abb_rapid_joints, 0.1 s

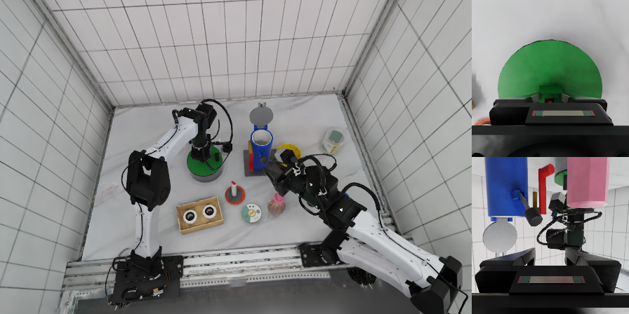R joints 40 42 31 -4 0 -1, 239 -108 243, 74 62 -26, -64 77 0, 41. L joints -26 124 108 -73 -1 69, 382 120 85, 2 0 -100, 100 -8 2, 28. Camera -121 13 933, 50 -2 -86, -7 -100 -2
T_ROB_R: MoveAbsJ [39.7,41.8,31.1,-4.3,0.1,-0.6], vmax, fine, tool0;
T_ROB_R: g_MoveTo 41.0;
T_ROB_L: MoveAbsJ [-25.9,124.2,107.9,-72.9,-0.8,68.7], vmax, fine, tool0;
T_ROB_L: g_MoveTo 28.1;

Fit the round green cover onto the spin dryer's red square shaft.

T_ROB_L: MoveAbsJ [-25.6,124.5,107.4,-72.2,-0.3,68.5], vmax, fine, tool0;
T_ROB_L: g_MoveTo 23.0;
